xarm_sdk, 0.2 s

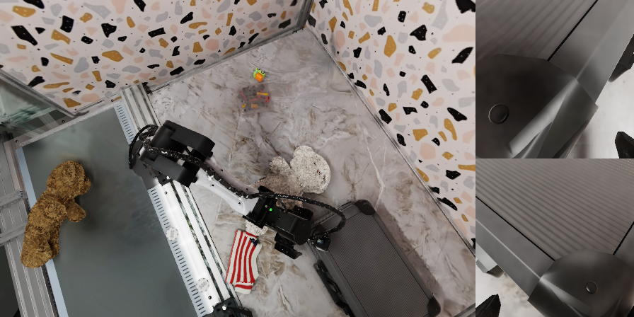R 321 -442 62, 60 53 -60, 66 -75 -1, 93. L 306 -148 39, 43 -60 -67, -80 -60 2, 93. Camera 155 0 750, 11 22 -97, 89 -45 0
right.set_servo_cartesian([321.0, -441.7, 61.8, -179.4, -53.1, 41.1])
right.set_gripper_position(850)
left.set_servo_cartesian([306.5, -148.3, 38.9, 178.3, -47.7, -51.9])
left.set_gripper_position(850)

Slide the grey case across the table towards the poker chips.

right.set_servo_cartesian([284.6, -405.2, 75.3, -165.9, -57.1, 30.6])
left.set_servo_cartesian([284.4, -168.3, 75.9, 175.2, -54.5, -52.0])
